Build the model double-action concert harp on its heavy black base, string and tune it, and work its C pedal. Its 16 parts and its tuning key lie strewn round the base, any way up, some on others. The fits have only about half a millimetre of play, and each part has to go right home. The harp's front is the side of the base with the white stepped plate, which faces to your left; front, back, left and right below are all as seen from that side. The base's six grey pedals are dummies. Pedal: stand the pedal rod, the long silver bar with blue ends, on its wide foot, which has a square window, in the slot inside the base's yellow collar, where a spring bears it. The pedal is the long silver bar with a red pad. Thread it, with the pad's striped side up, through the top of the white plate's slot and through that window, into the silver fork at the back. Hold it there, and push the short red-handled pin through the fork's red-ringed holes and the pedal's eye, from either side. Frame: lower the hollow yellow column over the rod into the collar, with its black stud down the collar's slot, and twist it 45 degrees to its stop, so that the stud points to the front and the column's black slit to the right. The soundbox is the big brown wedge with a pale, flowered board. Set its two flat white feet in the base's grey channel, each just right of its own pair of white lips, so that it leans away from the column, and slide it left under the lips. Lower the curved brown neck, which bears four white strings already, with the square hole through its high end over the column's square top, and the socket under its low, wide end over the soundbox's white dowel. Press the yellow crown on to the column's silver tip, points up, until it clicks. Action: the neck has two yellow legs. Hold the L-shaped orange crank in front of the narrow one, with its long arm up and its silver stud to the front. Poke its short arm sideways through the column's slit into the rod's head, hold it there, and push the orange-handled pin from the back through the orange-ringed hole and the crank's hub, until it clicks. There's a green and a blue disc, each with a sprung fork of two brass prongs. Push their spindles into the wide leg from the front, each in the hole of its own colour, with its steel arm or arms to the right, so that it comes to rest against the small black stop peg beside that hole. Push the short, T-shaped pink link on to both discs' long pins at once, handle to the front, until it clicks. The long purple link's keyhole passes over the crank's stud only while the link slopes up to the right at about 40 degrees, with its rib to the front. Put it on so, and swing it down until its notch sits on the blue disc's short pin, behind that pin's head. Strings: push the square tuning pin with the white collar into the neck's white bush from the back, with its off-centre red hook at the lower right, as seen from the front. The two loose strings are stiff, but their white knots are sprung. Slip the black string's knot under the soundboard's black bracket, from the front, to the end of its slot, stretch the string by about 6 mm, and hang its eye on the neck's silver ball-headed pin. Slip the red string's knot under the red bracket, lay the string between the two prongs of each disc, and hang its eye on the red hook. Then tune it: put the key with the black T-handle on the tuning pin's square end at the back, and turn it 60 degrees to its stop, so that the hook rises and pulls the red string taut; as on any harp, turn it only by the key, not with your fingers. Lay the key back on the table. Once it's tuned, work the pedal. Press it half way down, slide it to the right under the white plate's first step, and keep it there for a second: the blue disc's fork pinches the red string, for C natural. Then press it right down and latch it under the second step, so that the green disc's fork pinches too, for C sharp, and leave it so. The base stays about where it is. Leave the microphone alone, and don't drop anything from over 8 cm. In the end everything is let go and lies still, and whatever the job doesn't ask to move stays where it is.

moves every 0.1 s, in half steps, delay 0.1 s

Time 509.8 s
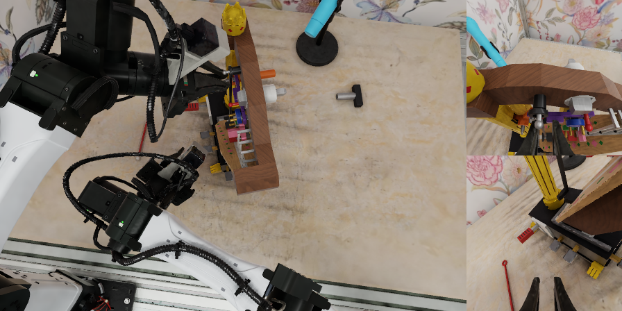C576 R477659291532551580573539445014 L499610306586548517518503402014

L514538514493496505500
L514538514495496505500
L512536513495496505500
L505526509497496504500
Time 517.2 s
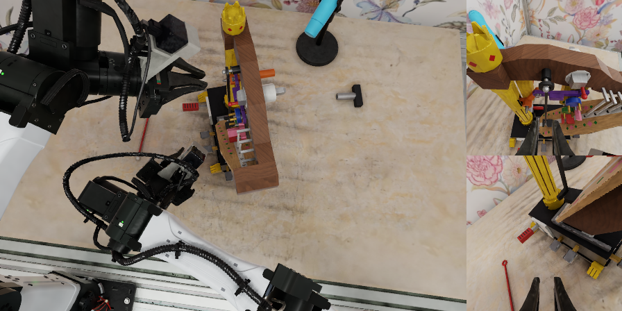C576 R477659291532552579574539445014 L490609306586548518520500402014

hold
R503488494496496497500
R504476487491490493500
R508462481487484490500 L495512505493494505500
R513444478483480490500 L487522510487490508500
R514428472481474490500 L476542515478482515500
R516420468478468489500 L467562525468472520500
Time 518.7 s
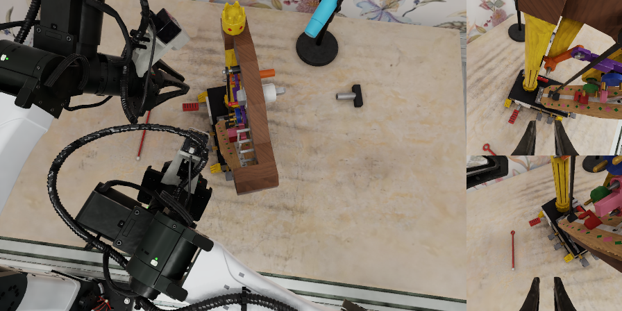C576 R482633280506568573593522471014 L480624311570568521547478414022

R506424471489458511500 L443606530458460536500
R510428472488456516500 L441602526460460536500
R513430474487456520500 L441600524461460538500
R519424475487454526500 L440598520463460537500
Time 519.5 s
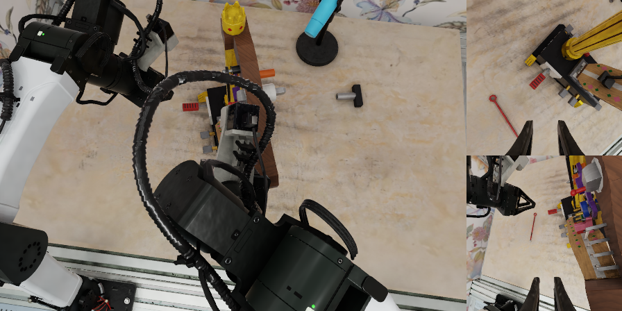C576 R494610273470574561593537500014 L467645318543589516577473442025

R514462484500460516500 L455572510476470529500
R530458486506458515500 L451578509474470532500
R538462483510452513500 L448580507472468534500
R532470484510456511500 L452572506476472531500
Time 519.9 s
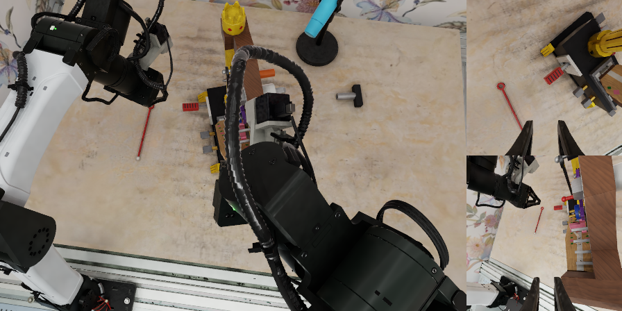C576 R502605271457573553590542514014 L463652320531594513586478454025

R540474485513456508500 L450576503476472531500
R542484482517454506500 L450576501476472531500
R552492481517452504500 L448576503476470533500
R556494484521456505500 L446578503478472533500
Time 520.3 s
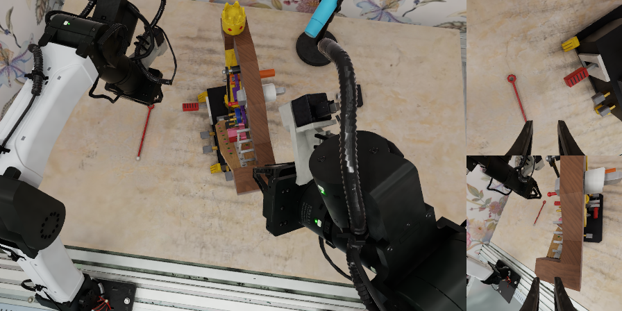C576 R514604270449572547586542528014 L458659322520598508593483466025

R556496482521458505500 L445580499478474531500
R554506479521458505500 L445576499480476531500
R528498484517464506500 L455562498483480526500
R528504484519468506500 L461556495487484522500
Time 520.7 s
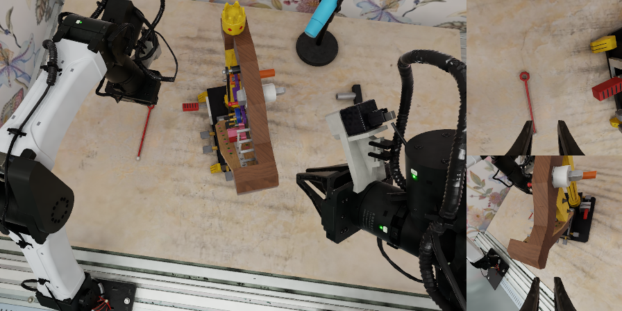C576 R528606268444569545582540541014 L453666323511599503597491477025

R534508483519470506500 L463554493487488520500
R552518481521474507500 L461560493487488520500
R539504487521478507500 L465560493486490518500
R532506486525476507500 L471554492488492516500
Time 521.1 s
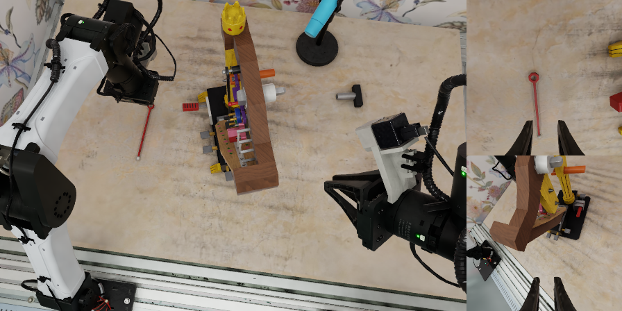C576 R538610266441567545579538547014 L451669324506600502598494481025

R537508489529476506500 L476546489488494514500
R553520491531480508500 L478544487488494514500
R538508495529482506500 L480542485488494514500
R534506496535482505500 L480542485488494514500
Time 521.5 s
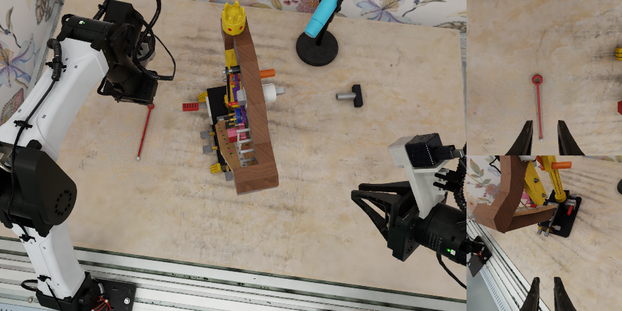C576 R551616264440563550579534552014 L450671325505600502598496482025

R536506495539484503500 L482538486487496512500
R554516495543488502500 L489524489493498507500
R538506499537488503500 L493508495
R534508501540486501500 L498498498
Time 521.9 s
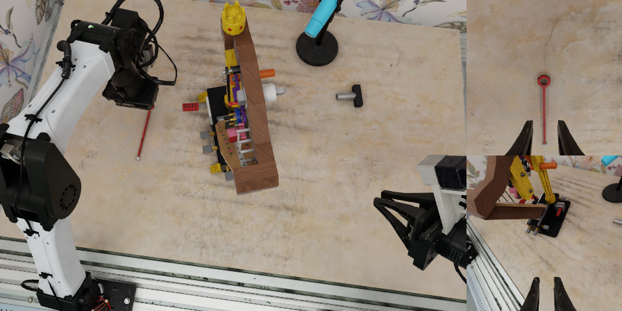C576 R559621262441558557579527554014 L448676323500600497599499484025

R539512503544488500500 L500492502
R546516500546492500500 L500492502
R531504502540490499500 L502494502
R519496504538488499500 L502494502
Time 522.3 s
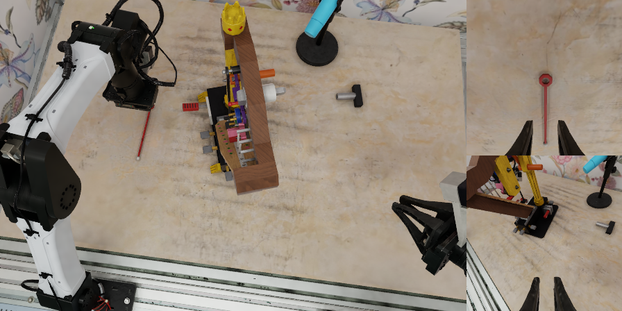C576 R569627262444550565581519555014 L447676323500600497599500484025

R515496504536488499500 L502494502
R519502504534492501500 L502494502
R517500504530492500500 L502494500
R509492505528490500500 L502494500
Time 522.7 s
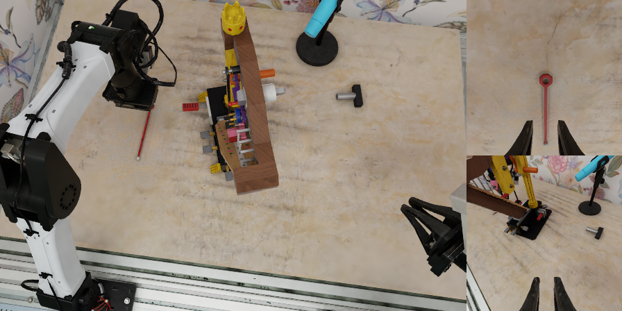C576 R573630261444544570581511557014 L447676323500600497599500484026

R506490503526492501500 L502494500
R504494503523492503500 L502494500
R506496503519494504500 L502494500
R506494503519494504500 L502494500
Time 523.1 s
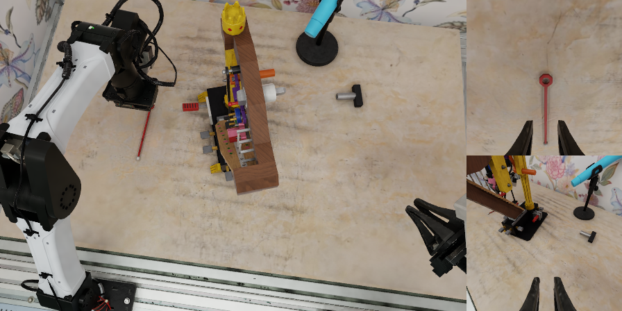C576 R576631261445540574581504558014 L447676323500600497599500484026

R506496503519494506500 L502494500
R500494502517494506500 L502494500
R496492503513494506500 L502496500
R494486503511494507500
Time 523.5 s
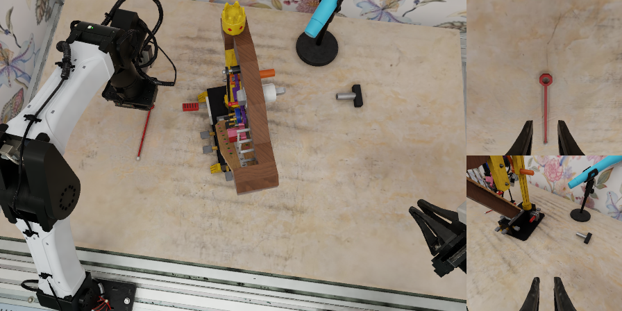C576 R577632261446538575581501558014 L447676323500600498599500484026

R494486503511494507500
R494486503509494507500
R492488503509494509500
R494490503507496507500
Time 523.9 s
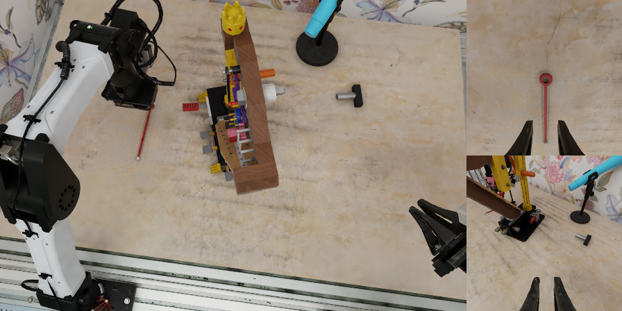C576 R577632261445536575581500559014 L447675323500600498599500484026

R496492503505498505500
R498496502
hold
hold
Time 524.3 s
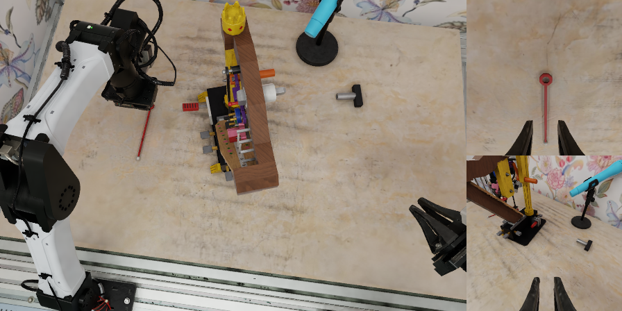C576 R577630262443532576580499560014 L447676323500600498599500484026

hold
hold
hold
L500516500
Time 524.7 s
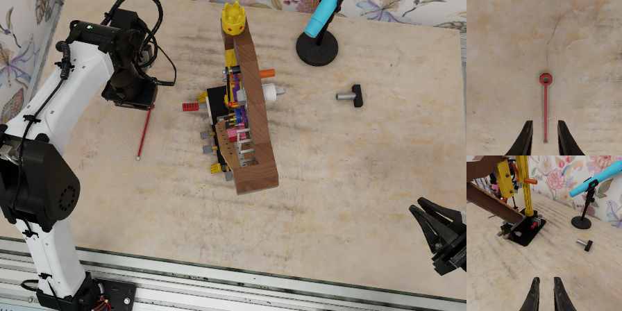C576 R577630262443532576580500560014 L447676323500600498599500484026

L500532500
L500538500502500500500
L501536504
L503532508506500499500
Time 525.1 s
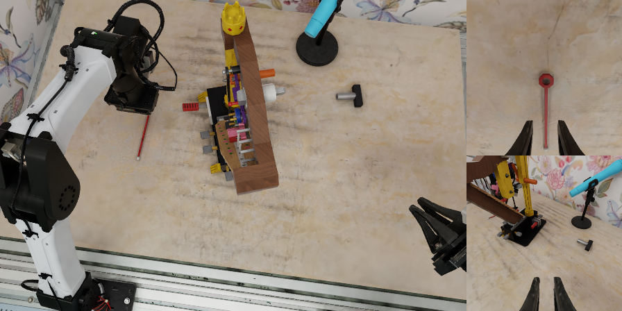C576 R577630262443532576580500560014 L447680321499600496599500484026

L504524512508500499500
L504516514506500499500
L504512512
L504514512
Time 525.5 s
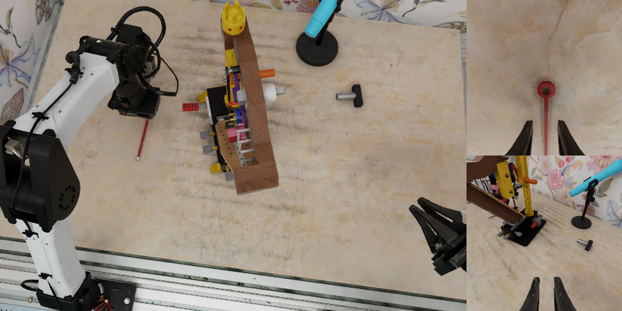C576 R577630262443532576580500560014 L447684322500600497599500484026

L503516508
L501522504
L500526502
L500526502
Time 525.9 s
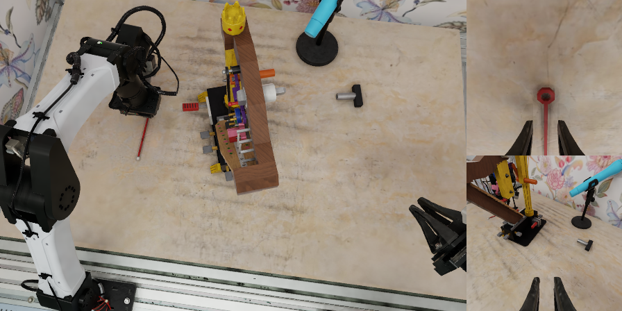C576 R577630262443532576580500560014 L447685322500600499599500484026

L502520502
L502518502
L502518500
L500518498
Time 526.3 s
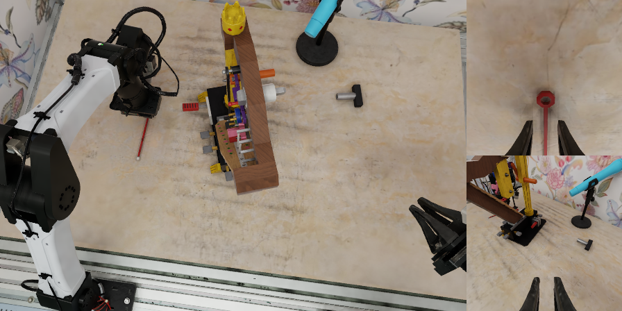C576 R577630262443532576580500560014 L447686323500600500599500484026

L500518498
L499518496
L499516496
L499516496
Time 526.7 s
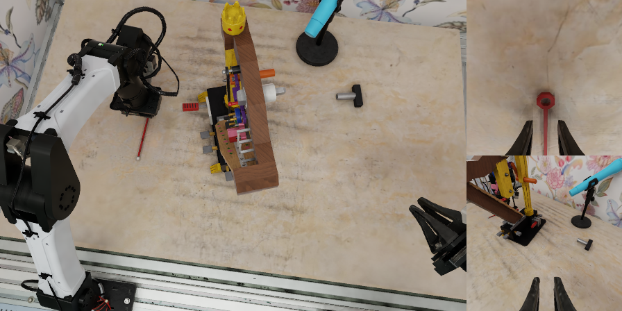C576 R577630262443532576580500560014 L447686323500600500599500484026

L499512496
L500506498
hold
hold
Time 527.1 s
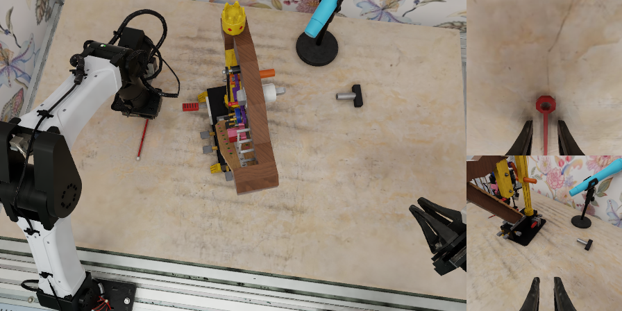C576 R577630262443532576580500560014 L447688323500600499599500484026

L500502500500500500474
L500502500500500500474
L500502498500500500491
hold
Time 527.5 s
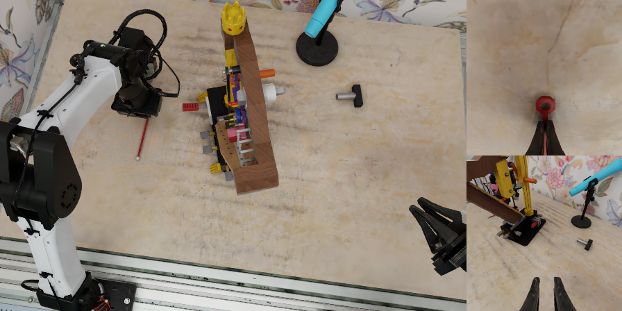C576 R577630262443532576580500560014 L447688323500600499599500484003

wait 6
R487504510503490496500 L500478498
R475510522505482493500 L500456498
R457520538508470487500 L512434498503500494498
R446526551512464484500 L527414503509502489498
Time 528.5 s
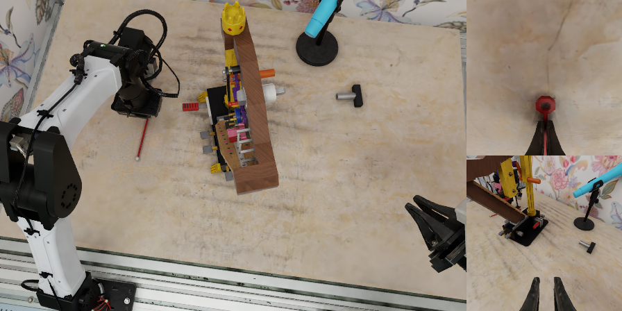C576 R574631263439532573576498565014 L447687322500600498599500484003

R461520543512474486500 L525416507511502489498
R464518547516478484500 L534408510519500479498
R458518552518478483500 L544404512527500472498
R453518553518478483500 L548408512528500470498
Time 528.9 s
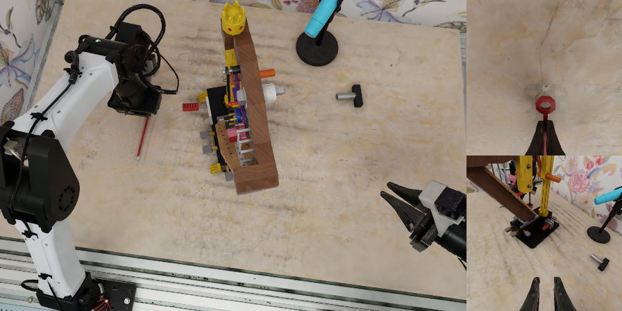C576 R566635269430533563563489577014 L449682322504600499599495484003

R451522559520480483500 L548414514530500468498
R452520561524482483500 L550424516532500466498
R446520566526482482500 L550428516532500466498
R442520566528484484500 L551424517535502463498
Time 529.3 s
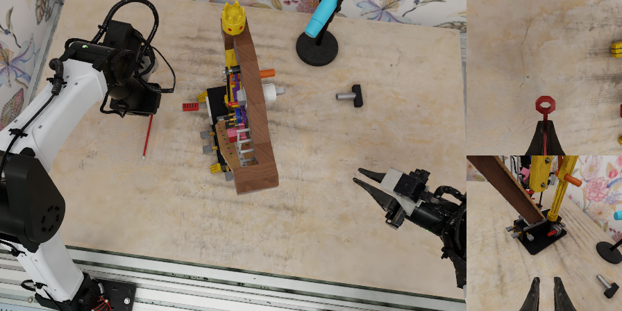C576 R556640277423534554550479584014 L453676321517598507598484484003

R440516568530488486500 L549420522537502463498
R438514569533490488500 L549418522537502463498
R457506556529496490500 L540424525535502471498
R457504556529498492500 L538422525535504471498
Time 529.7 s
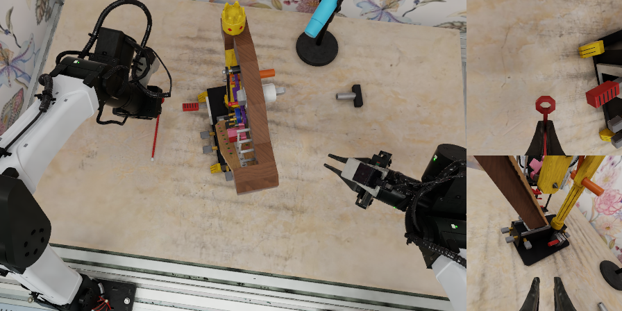C576 R545645284420534550539467586014 L458672320530594517595472482003

R449504557531500494500 L537422523534504469498
R434510563533498494500 L539416519536504467498
R450506551528500496500 L533420520535504471498
R453500553530504498500 L535412520538506469498
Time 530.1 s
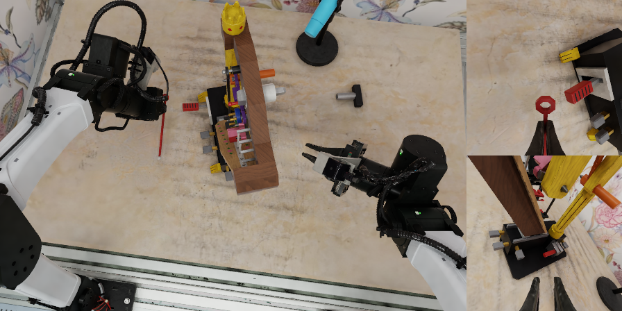C576 R536649291419531550534456583014 L462669319540588524591464479003

R447496553534504501500 L537406517542508464498
R442498550531504502500 L534408516540508466498
R443498544529506504500 L538396513545512462498
R451490543529508504500 L538388513551514459498
